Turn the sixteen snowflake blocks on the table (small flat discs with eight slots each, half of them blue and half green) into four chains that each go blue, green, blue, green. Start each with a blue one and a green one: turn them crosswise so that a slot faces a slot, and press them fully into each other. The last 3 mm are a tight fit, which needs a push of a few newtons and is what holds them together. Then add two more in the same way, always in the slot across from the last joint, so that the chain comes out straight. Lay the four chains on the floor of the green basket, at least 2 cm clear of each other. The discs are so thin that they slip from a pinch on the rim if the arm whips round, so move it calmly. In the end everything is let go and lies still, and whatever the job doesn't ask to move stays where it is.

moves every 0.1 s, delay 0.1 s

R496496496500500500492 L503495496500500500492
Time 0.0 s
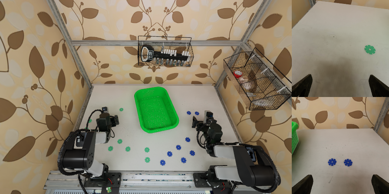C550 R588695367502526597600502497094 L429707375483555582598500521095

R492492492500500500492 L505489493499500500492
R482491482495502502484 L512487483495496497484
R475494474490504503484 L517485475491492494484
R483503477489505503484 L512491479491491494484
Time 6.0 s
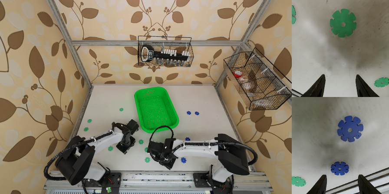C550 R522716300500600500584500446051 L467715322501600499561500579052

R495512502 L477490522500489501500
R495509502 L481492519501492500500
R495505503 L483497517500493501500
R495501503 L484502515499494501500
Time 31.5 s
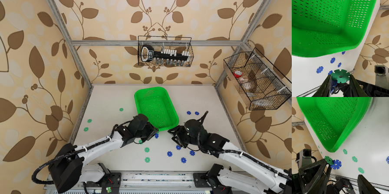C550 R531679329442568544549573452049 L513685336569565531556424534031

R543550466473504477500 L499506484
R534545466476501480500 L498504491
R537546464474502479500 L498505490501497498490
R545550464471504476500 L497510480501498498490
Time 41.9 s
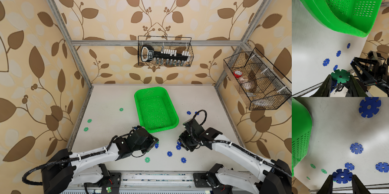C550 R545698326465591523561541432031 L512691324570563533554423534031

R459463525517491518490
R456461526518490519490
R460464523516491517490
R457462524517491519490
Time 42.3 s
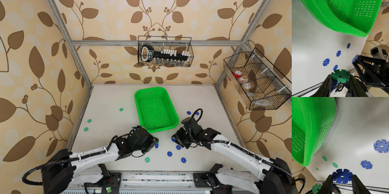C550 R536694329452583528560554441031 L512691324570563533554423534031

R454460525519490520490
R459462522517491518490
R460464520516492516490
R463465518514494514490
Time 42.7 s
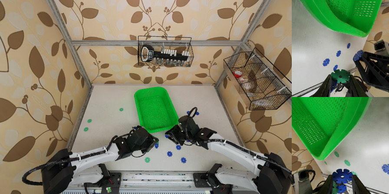C550 R527690333441574532556566451031 L512691324570563533554423534031

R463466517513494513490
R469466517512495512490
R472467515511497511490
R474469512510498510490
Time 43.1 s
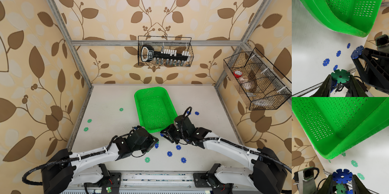C550 R520689335436570532555571457031 L512691324570563533554423534031

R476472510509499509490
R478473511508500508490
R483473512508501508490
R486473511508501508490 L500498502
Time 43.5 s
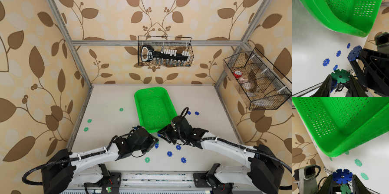C550 R515689334433568531555573459031 L512691324570563533554423534031

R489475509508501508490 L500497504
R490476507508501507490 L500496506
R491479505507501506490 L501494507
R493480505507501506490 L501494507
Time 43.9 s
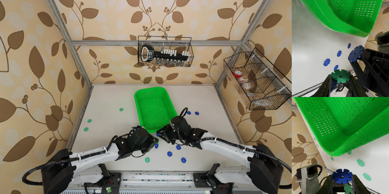C550 R514688334433567532554574460031 L512691324569564533555423534031

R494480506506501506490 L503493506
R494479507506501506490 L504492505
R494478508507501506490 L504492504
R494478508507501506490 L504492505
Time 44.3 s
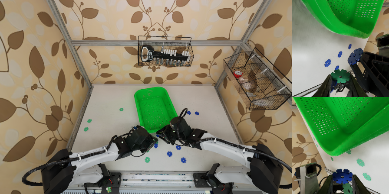C550 R514689334433567532554574459031 L511692324569565533555424534031

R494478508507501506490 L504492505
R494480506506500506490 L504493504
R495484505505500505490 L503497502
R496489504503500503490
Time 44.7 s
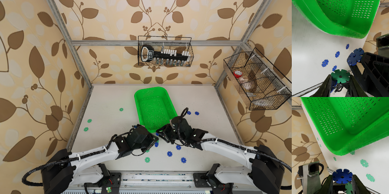C550 R513686335431563535551577462031 L512689325570563534554423533031

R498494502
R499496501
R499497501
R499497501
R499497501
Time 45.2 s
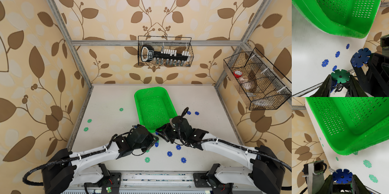C550 R512684335430561536550579463031 L512690325570564533554423533031

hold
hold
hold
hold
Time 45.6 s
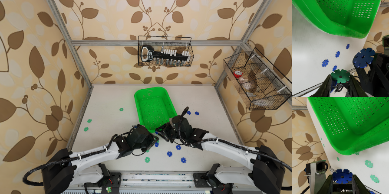C550 R512683336429561536549579464031 L512690325570564533554423533031

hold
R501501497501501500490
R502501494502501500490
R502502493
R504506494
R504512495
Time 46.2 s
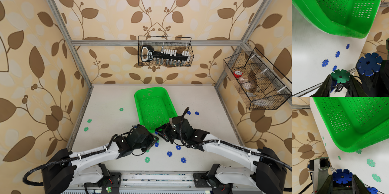C550 R511681334428559538548581466031 L512690325570564533554423533031

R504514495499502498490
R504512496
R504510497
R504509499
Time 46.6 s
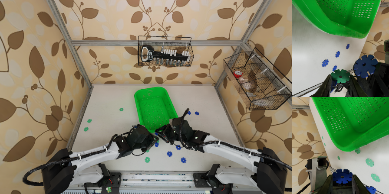C550 R512682333429559539549581466031 L512690325570564533554423533031

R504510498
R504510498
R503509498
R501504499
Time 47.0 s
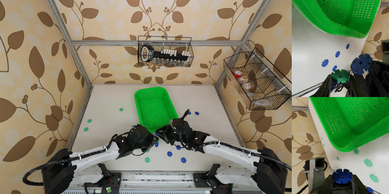C550 R513684333430560539549580465031 L512690325570564533554423533031

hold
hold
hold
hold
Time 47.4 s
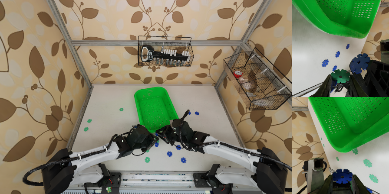C550 R512684333430560539549580465031 L512690325570564533554423533031

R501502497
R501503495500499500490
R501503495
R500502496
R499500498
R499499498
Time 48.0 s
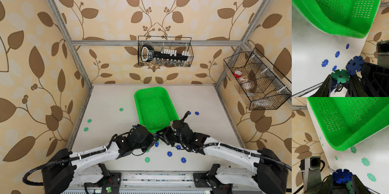C550 R513685331430560538549580465031 L512690325570563533554423533031

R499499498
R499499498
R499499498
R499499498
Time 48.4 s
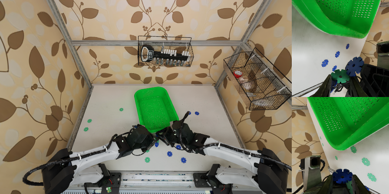C550 R513685331430560539549580466031 L512690325570563533554423533031

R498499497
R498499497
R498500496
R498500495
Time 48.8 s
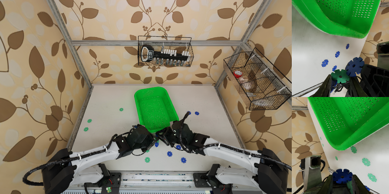C550 R512685331430560539549580466031 L512690325570563533554423533031

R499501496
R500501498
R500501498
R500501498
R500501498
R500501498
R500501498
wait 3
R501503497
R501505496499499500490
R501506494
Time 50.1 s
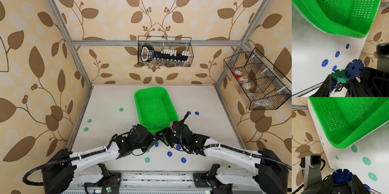C550 R512685330430559539549580466031 L513690325570563533554423533031

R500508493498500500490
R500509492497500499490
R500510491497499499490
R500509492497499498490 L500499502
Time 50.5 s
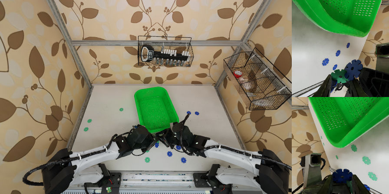C550 R512685329429558540547581466031 L513690324570564532555423534031

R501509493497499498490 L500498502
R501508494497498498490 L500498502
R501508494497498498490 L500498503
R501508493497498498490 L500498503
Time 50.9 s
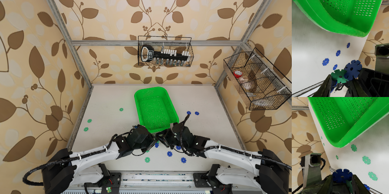C550 R512685329429558540547581465031 L513690324570564532555423534031

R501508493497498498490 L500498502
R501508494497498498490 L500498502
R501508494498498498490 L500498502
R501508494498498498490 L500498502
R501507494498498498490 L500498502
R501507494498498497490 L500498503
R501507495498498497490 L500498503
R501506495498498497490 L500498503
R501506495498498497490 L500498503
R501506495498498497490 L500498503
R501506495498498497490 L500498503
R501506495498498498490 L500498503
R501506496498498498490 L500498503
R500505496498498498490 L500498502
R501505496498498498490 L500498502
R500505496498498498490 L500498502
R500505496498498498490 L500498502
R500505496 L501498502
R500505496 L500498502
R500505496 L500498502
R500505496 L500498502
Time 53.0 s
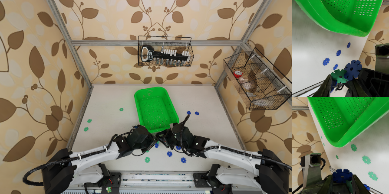C550 R512686329429558540546581465031 L512690324570564531555424534031

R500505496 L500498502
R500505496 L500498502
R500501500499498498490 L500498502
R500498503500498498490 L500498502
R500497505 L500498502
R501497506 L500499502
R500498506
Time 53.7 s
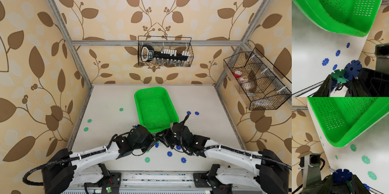C550 R512685329430560539548580465031 L513690324570564532554423533031

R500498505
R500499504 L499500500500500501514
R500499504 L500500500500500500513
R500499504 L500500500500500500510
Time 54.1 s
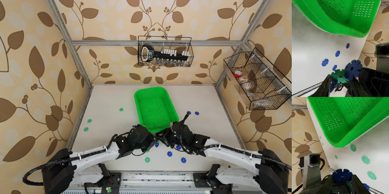C550 R512685330430560539549580465031 L512690325569564533555424534038

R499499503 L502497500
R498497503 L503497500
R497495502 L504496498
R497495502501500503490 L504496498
